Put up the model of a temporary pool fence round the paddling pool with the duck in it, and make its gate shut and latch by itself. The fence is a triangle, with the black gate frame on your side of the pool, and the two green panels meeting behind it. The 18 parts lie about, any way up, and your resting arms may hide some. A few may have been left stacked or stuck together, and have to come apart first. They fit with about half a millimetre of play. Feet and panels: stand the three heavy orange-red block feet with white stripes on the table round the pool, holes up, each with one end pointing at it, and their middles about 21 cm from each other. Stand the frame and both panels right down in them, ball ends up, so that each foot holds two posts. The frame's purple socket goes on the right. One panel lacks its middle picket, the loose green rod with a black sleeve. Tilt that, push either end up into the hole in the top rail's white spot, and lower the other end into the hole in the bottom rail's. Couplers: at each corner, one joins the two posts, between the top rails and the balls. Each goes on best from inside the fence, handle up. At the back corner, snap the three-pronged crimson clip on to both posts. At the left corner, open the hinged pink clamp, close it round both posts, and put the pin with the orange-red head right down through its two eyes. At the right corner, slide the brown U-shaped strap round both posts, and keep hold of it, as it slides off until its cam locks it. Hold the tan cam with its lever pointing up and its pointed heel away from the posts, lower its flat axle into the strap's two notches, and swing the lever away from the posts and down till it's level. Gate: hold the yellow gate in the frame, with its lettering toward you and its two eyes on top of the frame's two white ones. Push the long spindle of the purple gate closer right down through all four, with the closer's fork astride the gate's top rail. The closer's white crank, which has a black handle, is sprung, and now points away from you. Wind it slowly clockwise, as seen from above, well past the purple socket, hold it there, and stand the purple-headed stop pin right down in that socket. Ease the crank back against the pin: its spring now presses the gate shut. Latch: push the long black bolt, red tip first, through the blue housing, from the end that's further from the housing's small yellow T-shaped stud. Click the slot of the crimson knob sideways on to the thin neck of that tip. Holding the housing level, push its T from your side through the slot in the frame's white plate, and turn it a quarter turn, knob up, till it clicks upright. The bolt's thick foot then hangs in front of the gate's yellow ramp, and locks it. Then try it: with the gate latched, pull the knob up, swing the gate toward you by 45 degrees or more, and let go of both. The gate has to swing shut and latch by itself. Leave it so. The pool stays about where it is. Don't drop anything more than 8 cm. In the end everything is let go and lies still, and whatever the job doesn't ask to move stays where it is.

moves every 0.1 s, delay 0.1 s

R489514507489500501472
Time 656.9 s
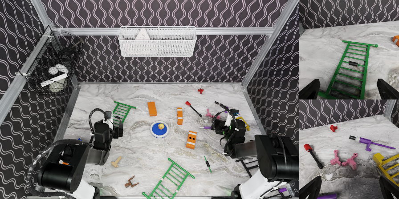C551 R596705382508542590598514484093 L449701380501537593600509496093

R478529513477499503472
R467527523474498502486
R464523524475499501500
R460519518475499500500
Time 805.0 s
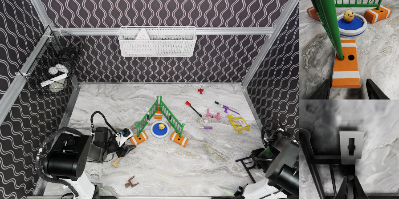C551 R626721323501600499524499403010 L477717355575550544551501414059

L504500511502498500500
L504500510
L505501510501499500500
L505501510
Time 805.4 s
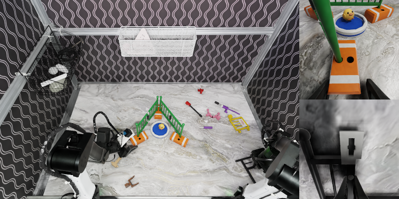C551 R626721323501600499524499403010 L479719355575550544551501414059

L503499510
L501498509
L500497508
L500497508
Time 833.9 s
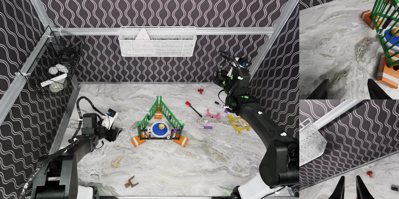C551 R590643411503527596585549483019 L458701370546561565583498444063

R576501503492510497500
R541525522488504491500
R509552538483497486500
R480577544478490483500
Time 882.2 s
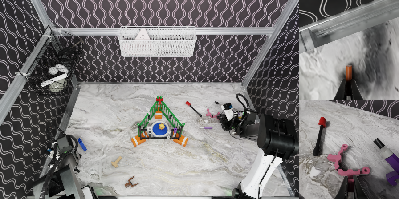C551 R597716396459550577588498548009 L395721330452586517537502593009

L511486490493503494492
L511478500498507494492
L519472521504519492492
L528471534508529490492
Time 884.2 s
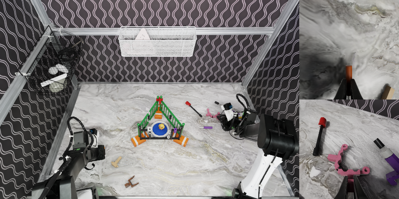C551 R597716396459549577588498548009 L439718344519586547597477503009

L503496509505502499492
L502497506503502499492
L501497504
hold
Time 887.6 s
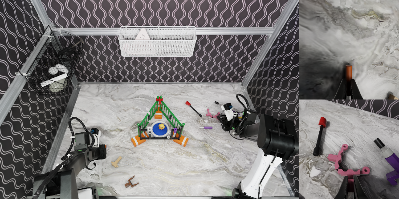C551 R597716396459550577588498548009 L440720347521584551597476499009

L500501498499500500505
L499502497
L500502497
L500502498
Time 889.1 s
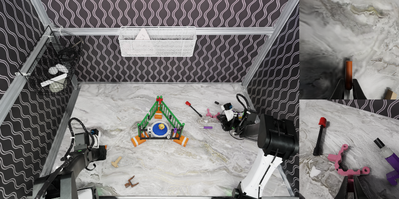C551 R597716395459550577588498548009 L440720343521586546597476501016

L496488467488499499500
L492488461484496501500
L490477472474497505500
L490466485466500507500
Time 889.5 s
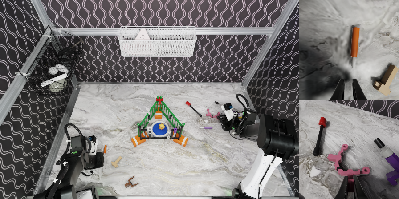C551 R597716395459550577588498548009 L438719330519594528597477510016

L491454506460505511500
L492453514455508514500
L503466550470511515500
L511478584486512513500
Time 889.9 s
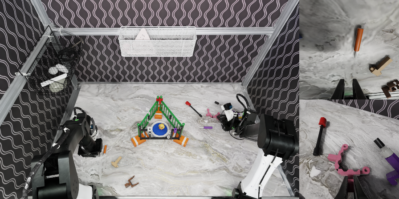C551 R597716395459550577588498548009 L436707340506599487600494506016

L513502557491509508500
L509518518490504505500
L503515488490501502500
L501506491495499501500
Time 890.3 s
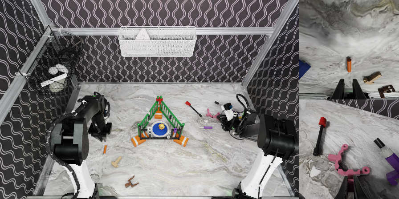C551 R597716395459550577588498548009 L440710352498597475600502496016

hold
L501498503
L501498503
L502498503
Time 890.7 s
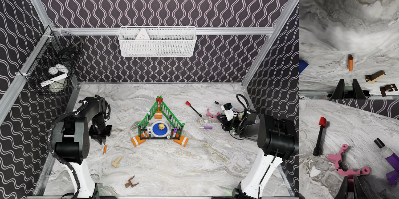C551 R597716395459550577588498548009 L440711351497596473600503497016

L502498503
L502498503
L502498503
L502498503
L501498503
L501498503
L501498503
L503510506504500499512
L504522510506499499512
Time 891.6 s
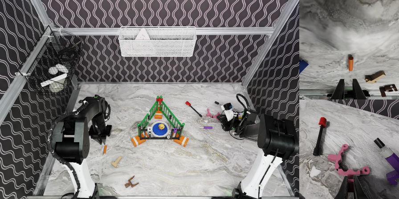C551 R597716395459550577588498548009 L440711352497596474600503497021

L504528507505499499507
L503529502503500500500
L502526495500500500500
L502524489497500500500
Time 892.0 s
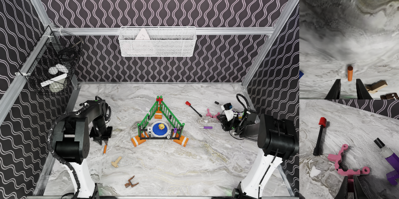C551 R597716395459550577588498548009 L440717352497597478600502499027

L501518490496500500500
L501513495
L502510498
L502508498
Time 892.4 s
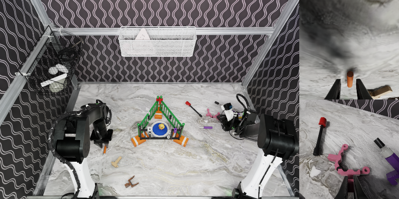C551 R597716395459550577588498548009 L440720350497597476600502499027

L502508498
L501508497
L501507497
L501504497
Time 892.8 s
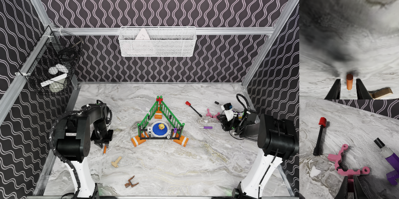C551 R597716395459550577588498548009 L440721350497597475600502499027

L501502498
hold
hold
L500500500500500500472
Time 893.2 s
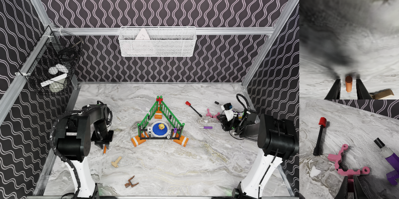C551 R597716395459550577588498548009 L441722350497597475600502498027

L500500500500500500472
L500500500500500500490
L500500500500500500492
L499500500500500500492
L500500500500500500492
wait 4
R498497494495500502491
R496495489491500503491
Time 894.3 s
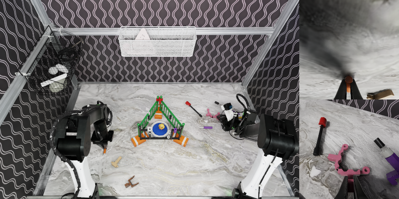C551 R597716395459550576588499548009 L441722350497597475600502498008

R495483489491498502491
R494474492494496501491
R484472498494491500491 L499498493497500500492
R474470505495486499491 L499496487494500500492
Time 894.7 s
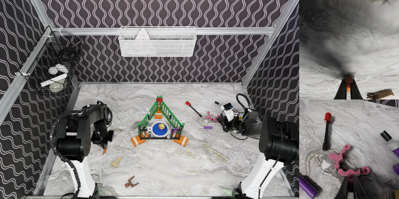C551 R595715390456559567586508550009 L441722350497597475600502498008

R457456516499478497491 L501487487494501499492
R446443523504473496491 L502478488495501497492
R438431523508470496491 L512469514508505490492
R434427517509469497491 L522460542523509484492
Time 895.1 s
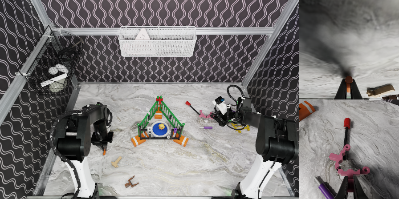C551 R580704395445565552573506568009 L442720347499595469600500498008

R432427505508469498491 L531446555538515478492
R431428496507468500491 L536437555546521476492
R431430484506468501491 L538429547550526476492
R431432477505468503491 L539427540551529478492
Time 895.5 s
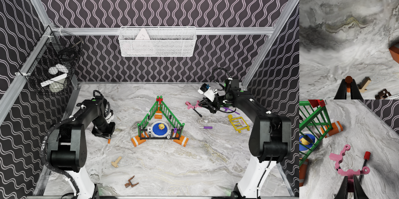C551 R561686397436566539551499586009 L449706359516599500598485484009

R429438470505467505491 L539424532552531481492
R426441467506466508491 L539419528554532484492
R422457465503465511491 L541408521558533484492
R420470464501464513491 L543399516561533484492
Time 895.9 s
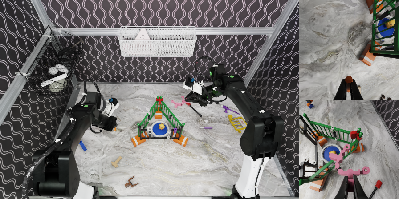C551 R536667387425565515515495599009 L460683366541582540584483448009

R420486462497465514491 L548397501560532480492
R422494460495466514491 L551396488558532477492
R423497461498469515491 L552421472546531476492
R423496465501471517491 L549442463537530477492
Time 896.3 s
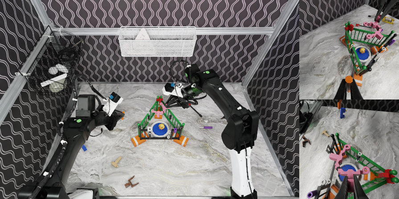C551 R513669377422561487484501599009 L472663363565551556566497425009

R435500470503476516491 L539475463523524482492
R445504477503481515491 L528496468514518486492
R469505485500489511491 L516505480508511491492
R486502492498495509491 L508507488506506495492
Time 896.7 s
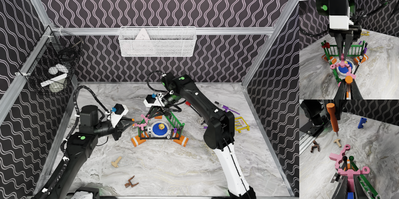C551 R493677366425556464458501591009 L483665350584531544548496412009

R494494499499499509491 L504495496508503497492
R494489502501499509491 L503486499509503497492
R493479506504500511491 L503481500510502497492
R492474507506500511491 L503481500510502498492
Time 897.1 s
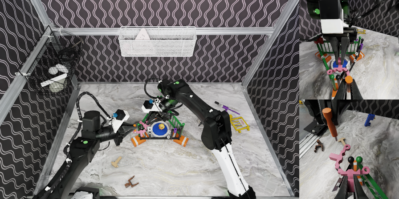C551 R493682363427555460456507590009 L483668349585531543547494412009

R492475507505500511491 L502482500509502498492
R492475507505500511491 L502483500509502498492
R493476507505500510491 L502484500508502498492
R495481504504500508491 L501488500507501499492
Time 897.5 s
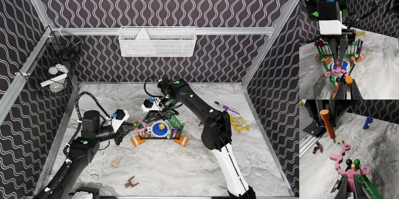C551 R491679364424552461456502590009 L484665349586528543545498411009

R498488502502500505491 L500493501504501499492
R500492501 L500497501
R501496500
hold
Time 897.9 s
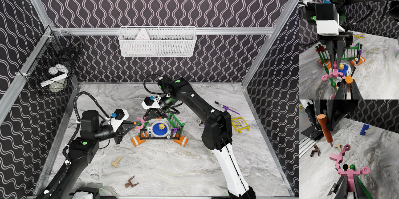C551 R491676365422549462456499590009 L484663349587525543544501410009

L499502501
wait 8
L499504502500499501492
L497508504501499502492
L497512506501499503492
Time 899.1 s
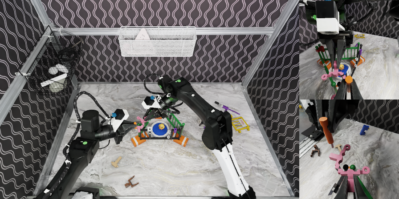C551 R491675365421549462456499590009 L484664349587525543544500410009

L497514508501499503492
L500512507501499503492
L502509506501499502492
L504506504502498502492
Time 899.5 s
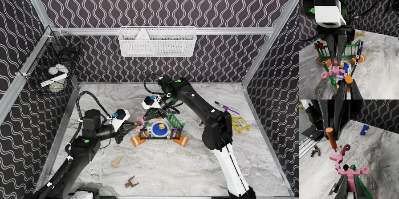C551 R491675365422549462456499590009 L484667351586528542544499410009

L505505503502498502492
L506505499
L505504498
L505503497501498501492
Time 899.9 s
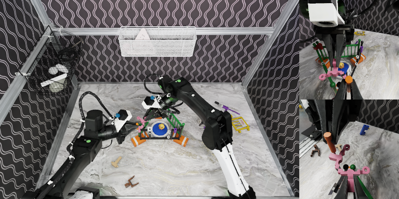C551 R491676365422549462456499590009 L486669351586528542543501410009

L504501497
L502499499
hold
L499498501
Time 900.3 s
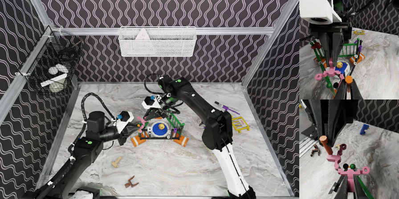C551 R491676365422550462456499590009 L487669350586529541543500410009

L499498501
L499498501
hold
hold
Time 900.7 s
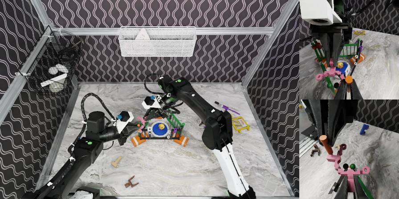C551 R491676365422550462456499590009 L487669350586528543544502410009

hold
hold
hold
hold
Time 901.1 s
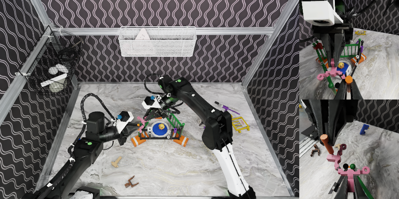C551 R491676365422550462456499590009 L487669350585528544545502411009

R499502500501501501491 L498498498501500499492
R499504500503502502491 L495496496502500498492
R500509500 L495499497502500498492
R499513502 L496502498503500498492
R498517504 L497507500
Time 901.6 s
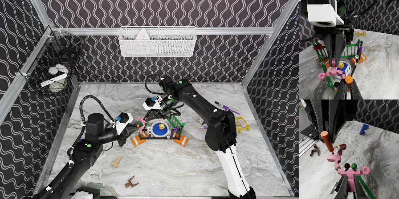C551 R492676364421549464457496590009 L487669349586527544545504411009

R498522503 L497509500
R500522500497501498491 L498508501
R502521497496501497491 L498509502
R502516497496501498491 L498514501498501499492
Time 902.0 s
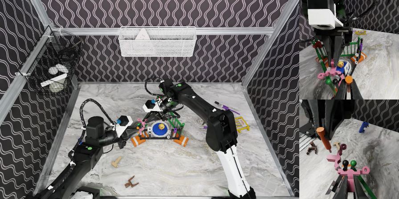C551 R492681365420549465457496590009 L486672348586526545545505411009

R502513497497500498491 L498519500495501500492
R501507499 L498514500496501500492
R501505499 L498508500
R501505499 L498503501
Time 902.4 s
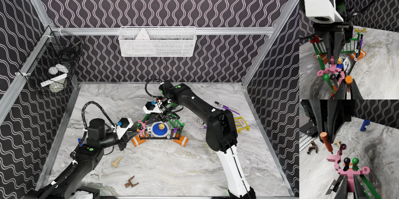C551 R492683364421549464458498591009 L486677348585528544545502411009

R500505500 L498502501
R500505500 L498502501
R500505500 L498503500
R500505500 L499502500
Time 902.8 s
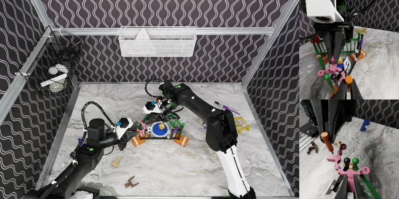C551 R492683364421549464458498591009 L486677348585528544546502411009

R500505500
R500505500
R500505500
R500505500
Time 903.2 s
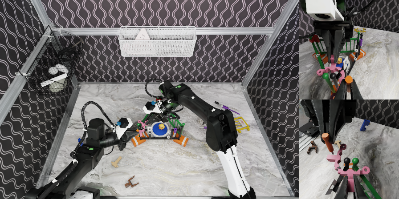C551 R492683364421549464458498591009 L486677348586527543545501411009

R501505500
R500505500
R498506500499501500491 L498500500
R496506501 L496500499500501500492
R495505500 L495500498
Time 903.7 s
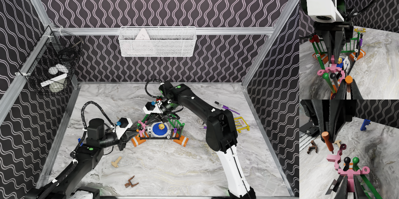C551 R492684364421549464458499591009 L486677348586527543545501411009

R493501500 L495501497
R492501498 L495501496
R491501496 L495501496
R490500494 L495501496
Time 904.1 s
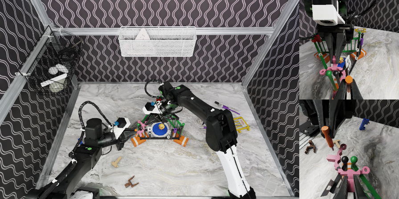C551 R491685365420549465459498591009 L483677348586527543545501411009

R490500493 L495500496
R493499495 L495499496
R495499496 L495498496
R497499496 L496498497
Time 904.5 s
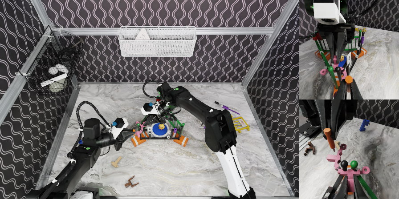C551 R489685364420549464459499591009 L481678348586527543545500411009

R497499496 L496497497
R497499496 L496497499
R497499496 L495497500500500500492
R498499496 L497497500
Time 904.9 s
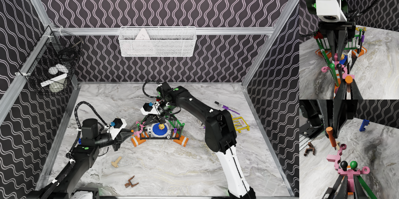C551 R489685364420548464459499591009 L480678348586527543545500411009

R499499497 L499497500
R499499498 L501497499
R499499498 L501497499
L501497499
L501497499
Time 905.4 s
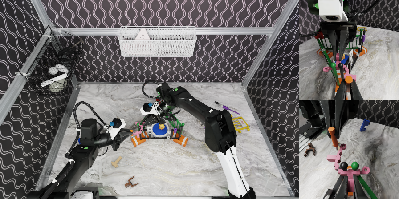C551 R488685363420549464459499591009 L479678348586527544545501411009

L501497499
L501496500
L501495500
L501496500
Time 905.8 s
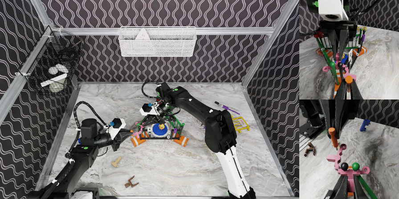C551 R488685363421549464459499591009 L479678348586528543545500411009

L501498500
L501499500
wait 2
R499499499500501499491 L497499506501500500492
R499499499 L495498513502500500492
